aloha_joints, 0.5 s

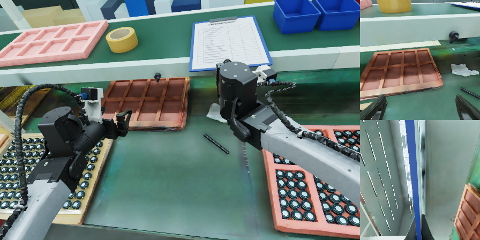R joints 41 109 96 13 39 90, 496 -19 368, 100 4 -1, -1 -1 -100, 5. L joints 7 62 52 -7 15 5, 375 315 302, 95 -14 -27, -15 -99 0, 92. Camera -1 5 708, 63 19 -75, 12 -98 -15
[0.129, 1.077, 0.903, -0.115, 0.270, 0.080, 0.99, 0.709, 1.909, 1.678, 0.220, 0.674, 1.569, 0.05]

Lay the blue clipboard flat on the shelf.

[0.129, 1.079, 0.900, -0.114, 0.288, 0.080, 1.00, 0.701, 1.923, 1.677, 0.226, 0.683, 1.576, 0.00]
